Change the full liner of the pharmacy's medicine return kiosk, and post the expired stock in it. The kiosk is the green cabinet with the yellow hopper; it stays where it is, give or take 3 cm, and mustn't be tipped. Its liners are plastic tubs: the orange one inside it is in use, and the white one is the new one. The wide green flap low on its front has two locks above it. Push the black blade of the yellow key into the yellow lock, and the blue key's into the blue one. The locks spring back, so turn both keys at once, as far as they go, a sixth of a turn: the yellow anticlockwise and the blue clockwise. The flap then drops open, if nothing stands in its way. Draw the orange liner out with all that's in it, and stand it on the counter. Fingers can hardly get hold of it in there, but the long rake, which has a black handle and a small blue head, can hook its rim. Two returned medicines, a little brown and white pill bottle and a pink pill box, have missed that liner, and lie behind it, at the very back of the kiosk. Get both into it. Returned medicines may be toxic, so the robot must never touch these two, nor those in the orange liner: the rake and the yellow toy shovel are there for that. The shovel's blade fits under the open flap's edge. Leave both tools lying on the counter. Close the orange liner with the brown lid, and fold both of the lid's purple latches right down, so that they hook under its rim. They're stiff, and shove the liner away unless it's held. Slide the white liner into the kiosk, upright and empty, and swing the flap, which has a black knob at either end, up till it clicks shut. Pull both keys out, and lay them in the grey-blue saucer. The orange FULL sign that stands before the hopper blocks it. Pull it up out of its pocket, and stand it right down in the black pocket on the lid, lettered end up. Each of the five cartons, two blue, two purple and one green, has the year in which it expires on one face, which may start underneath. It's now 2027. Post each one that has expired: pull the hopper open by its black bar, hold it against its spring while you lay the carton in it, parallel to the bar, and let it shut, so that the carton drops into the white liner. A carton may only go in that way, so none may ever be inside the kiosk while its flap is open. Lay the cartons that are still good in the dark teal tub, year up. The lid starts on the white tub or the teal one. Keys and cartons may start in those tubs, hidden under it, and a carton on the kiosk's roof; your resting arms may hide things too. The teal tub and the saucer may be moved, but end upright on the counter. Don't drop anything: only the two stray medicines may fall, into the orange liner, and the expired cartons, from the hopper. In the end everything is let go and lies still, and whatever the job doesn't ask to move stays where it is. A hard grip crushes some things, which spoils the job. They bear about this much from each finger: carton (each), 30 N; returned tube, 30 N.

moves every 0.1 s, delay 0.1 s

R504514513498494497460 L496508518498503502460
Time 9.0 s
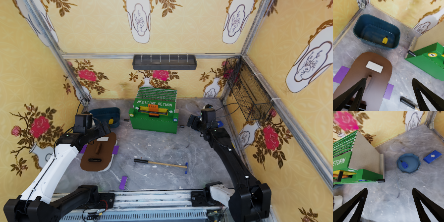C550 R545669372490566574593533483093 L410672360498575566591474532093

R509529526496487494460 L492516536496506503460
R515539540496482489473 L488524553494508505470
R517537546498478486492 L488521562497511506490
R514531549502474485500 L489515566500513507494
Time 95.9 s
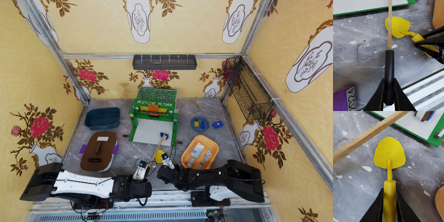C550 R502718322473578556589498546023 L472709306525581553593496462018

R494489507505503503490 L484505501502498504490
R495490507505503503490 L487504500501499504490
R497492507504503502490 L491502499
R500495505503502501490 L495501499
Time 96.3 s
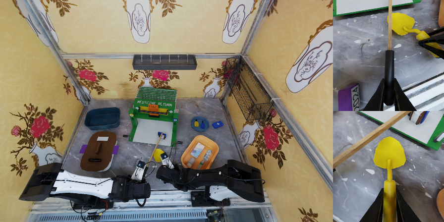C550 R501716323471576558589500545023 L469709307522581555593500464018

R500497503 L497501499
L499502499
L500502499
hold
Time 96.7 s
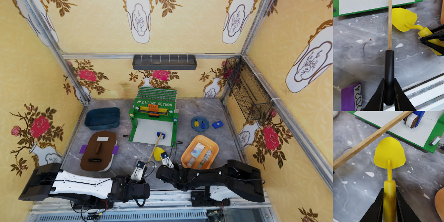C550 R501715324471575560590499543023 L468709307521581555593500464018

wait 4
R498505506496500499490
R495510512493500498490
R495512519493499498490 L502496488499500499490
R497512520494497498490 L504491476498500498490
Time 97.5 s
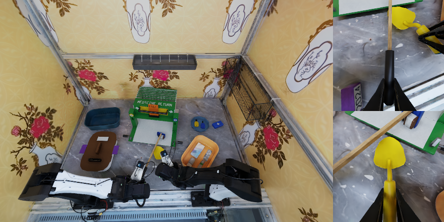C550 R500716327473576559591500541023 L468709306521581555593500464018

R499508520496496499490 L503493472498500499490
R498505520497495500490 L502495475498499500490
R496503512498495500490 L500497481499497501490
R495503504498494500490 L500497483499497500490
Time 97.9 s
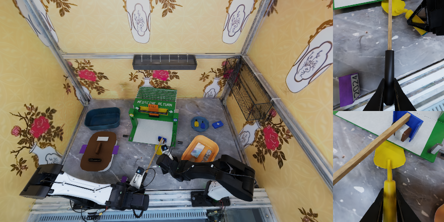C550 R501718334475578558592500539023 L469709298522581554592500462018

R495503498498494500490 L500496483
R497504498498496500490 L499496483
R498504498498497500490 L500496483
R499504498498497500490 L500496483
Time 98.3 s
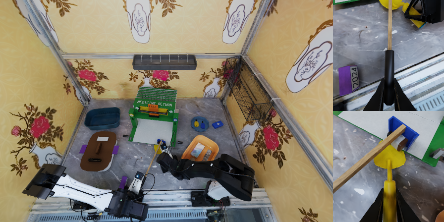C550 R500718335473578557591501541023 L468709293522581554593500462018

R500504498498498499490 L501496488
R500503499 L502496493
R500503499 L503481502499498498490
L504465508499498497490
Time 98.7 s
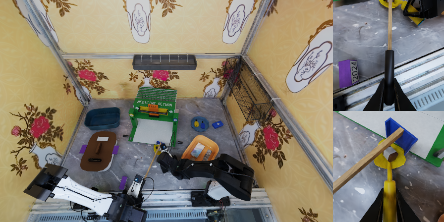C550 R500718335473579555590501543023 L467709290521581554593501463018

L503460521499499498490
L503460535501500499490
L500474529
L501484515503504502490
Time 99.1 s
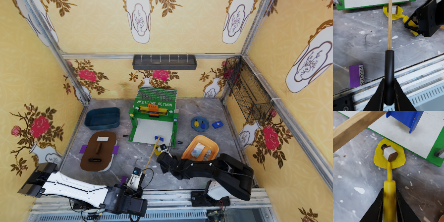C550 R500719334473579555590501543023 L467701296520583553594498467018

L505488504502505500490
L507488502502503498490
L508488502502502497490
L508488502502501496490
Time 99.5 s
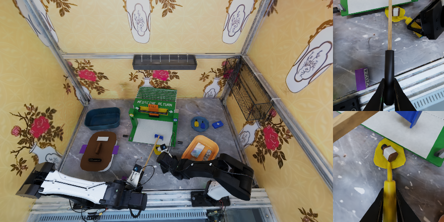C550 R500719334473579555590501543023 L466701298518583553593502464018

L508488502502500496490
L506490503502500497490
L503494503
L501497503
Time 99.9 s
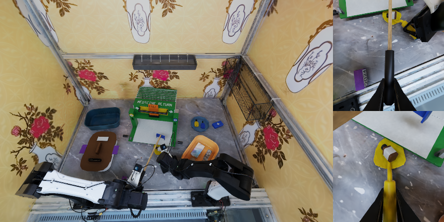C550 R500719335473579555590501543023 L468698298521583552593500463018

L500499502
hold
hold
hold
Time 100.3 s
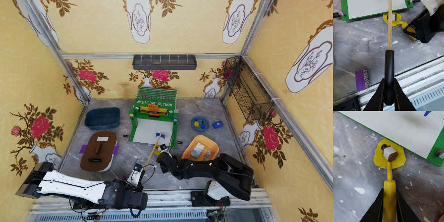C550 R500719335473579555590501543023 L467698299521582554593501463018

hold
hold
R506500488 L477505508500495502490
R511500476501500498490 L453509515500490504490
R518502467500501495490 L450510526500488503490
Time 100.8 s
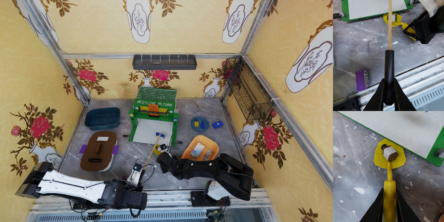C550 R500719334473579555590501544023 L466697299521581554594500465018

R522504464499502493490 L458510534500488503490
R529487472498507493490 L487508540500492501490
R536470477499511492490 L509507542500497501490
R540452482501516494490 L521508543499501500490
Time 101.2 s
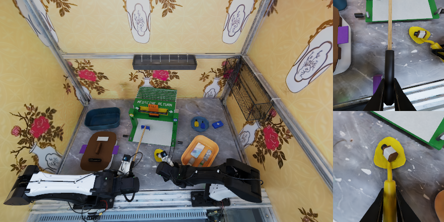C550 R503717323475581553589497545023 L454698312511581558598501481018

R539443485502519496490 L525510542498503500490
R547454489502525497490 L528506545497504498490
R555466492502530497490 L531503547497504497490
R559481496502533497490 L532503549498504497490
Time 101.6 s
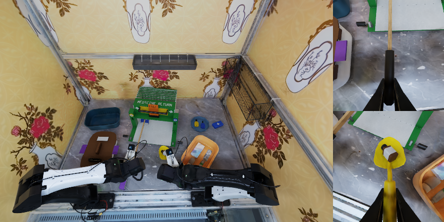C550 R509698318481579558595501530023 L456701327503582558599506487018

R558487500502535498490 L532504549498504496490
R557490503503536499490 L531500549499504494490
R556490503503537500490 L531494550501503492490
R552494497499536503490 L526493534501504492490
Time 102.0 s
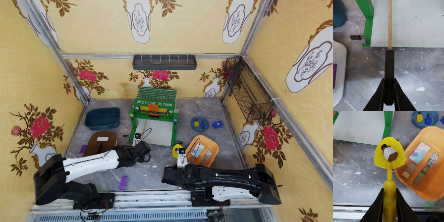C550 R522695317500580560600501500023 L461702343501583557599506489018

R549497492494535506490 L521496518501504493490
R533495492482528518490 L515501504499505495490
R516493493472521529490 L511503501498504496490
R504486498469514537490 L511503501499503496490
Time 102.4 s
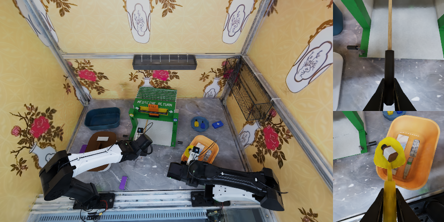C550 R533693318509586551592512464023 L465700349504581558599504488018

R493484499470505540490 L511503501499503496490
R489485501471501539490 L509502501499502496490
R487487501470499539490 L507501501499502497490
R489485501471499539490 L504500501
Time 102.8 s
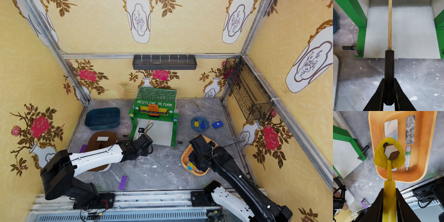C550 R538687322484595528570531435023 L467701349507582557599501486018

R491483500473501540490
R494483500477501538490
R496483500480502534490
R492485495488499525490
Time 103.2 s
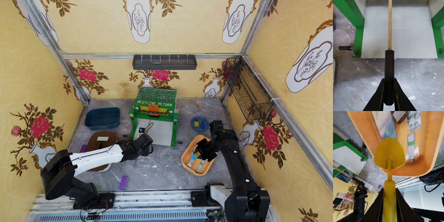C550 R542685329456590505550529419023 L468701349509582557599500485018

R488487490494497517490
R486489487498496511490
R488490488498497508490
R492497484504494495490
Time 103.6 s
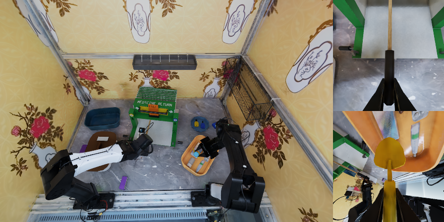C550 R542684330445584500546530416023 L468701349509582557599500485018

R496503480511491483490
R500505480517489473490
R507508485520492468490
R510509493521495467490
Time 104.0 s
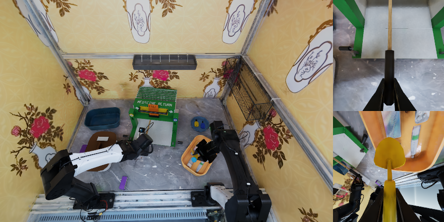C550 R539683324458591506562533429023 L468701349509582557599500485018

R511509498522497466490
R503505499520497473490
R495502500518498479490
R499502504512503487490
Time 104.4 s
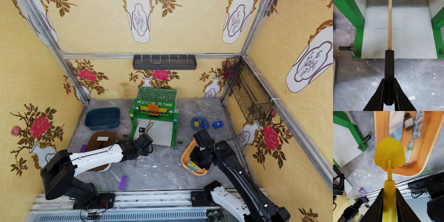C550 R536683319482596521581527448023 L468701349509582557599500485018

R505503506508507492490
R511504508505510495490
R508504506503507497490
R506504504502505498490
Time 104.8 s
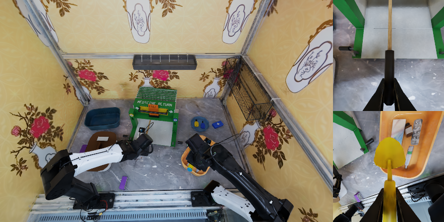C550 R535683320489595528583525450023 L468701349509582557599500485018

R505504503502503498490
R504504502501502498490
R502502502
hold
